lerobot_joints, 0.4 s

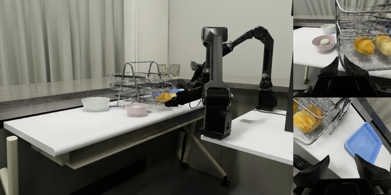R joints 19 91 -54 -10 17 -23, 391 -185 126, 61 12 -78, 62 -69 38, 68. L joints -53 115 -29 -67 -62 8, 327 157 60, 91 16 -38, 18 -98 1, 17. Camera -384 1097 301, 66 -73 -18, -74 -68 0
{"right_j1.pos": 18.5, "right_j2.pos": 91.4, "right_j3.pos": -54.4, "right_j4.pos": -9.5, "right_j5.pos": 16.8, "right_j6.pos": -22.8, "right_grip.pos": 68, "left_j1.pos": -52.6, "left_j2.pos": 115.0, "left_j3.pos": -28.9, "left_j4.pos": -66.5, "left_j5.pos": -61.6, "left_j6.pos": 7.7, "left_grip.pos": 17}

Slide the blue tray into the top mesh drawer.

{"right_j1.pos": 6.2, "right_j2.pos": 95.1, "right_j3.pos": -45.6, "right_j4.pos": -22.2, "right_j5.pos": -3.4, "right_j6.pos": -46.2, "right_grip.pos": 69, "left_j1.pos": -39.7, "left_j2.pos": 117.1, "left_j3.pos": -36.6, "left_j4.pos": -56.2, "left_j5.pos": -56.3, "left_j6.pos": 12.0, "left_grip.pos": 12}
